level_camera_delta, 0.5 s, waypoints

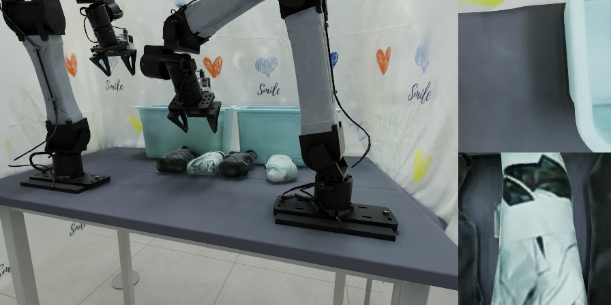R -77 82 695, 16 83 53, 96 -1 -28, 80. L -365 -80 916, 13 90 42, 96 -1 -28, 95. Camera 214, 0 21 98, 100 0 0

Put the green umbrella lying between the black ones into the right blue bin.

R518611554502502499499 L500500500
